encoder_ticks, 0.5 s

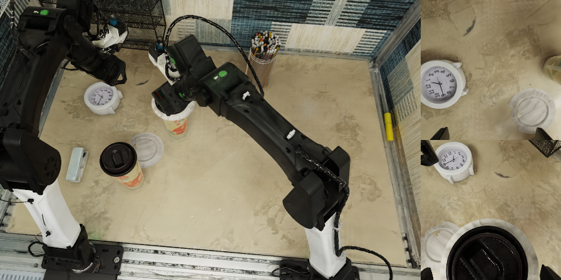R joints 46 122 122 -47 -3 -4, 397 105 230, 43 52 -74, 77 -64 0, 86. L joints -3 113 119 -77 7 22, 438 269 223, 30 -14 -94, -43 -90 0, 69. Camera -19 -21 834, 43 3 -90, 8 -100 1
2566,3434,3431,1513,2016,2001,86,2019,3336,3400,1168,2130,2302,69

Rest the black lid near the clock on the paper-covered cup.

2568,3455,3525,1425,2019,2001,87,2019,3336,3400,1168,2130,2302,70
